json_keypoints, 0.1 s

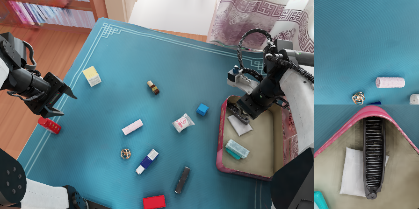R 430 -175 98, 2 1 -100, 81 -58 1, 51. L 258 346 146, 14 -31 -94, 90 -35 25, 55. Camera 94 18 699, 40 13 -91, 30 -95 0
{"right": {"points": [427.4, -176.2, 217.8, 401.3, -154.2, 97.4, 459.3, -195.4, 98.3]}, "left": {"points": [240.6, 382.9, 259.2, 292.0, 333.2, 155.7, 223.8, 359.4, 136.8]}}

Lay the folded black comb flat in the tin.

{"right": {"points": [427.6, -176.8, 219.8, 402.6, -155.0, 99.1, 460.5, -196.4, 100.6]}, "left": {"points": [225.0, 410.8, 264.6, 269.6, 359.3, 158.7, 196.5, 378.5, 146.3]}}
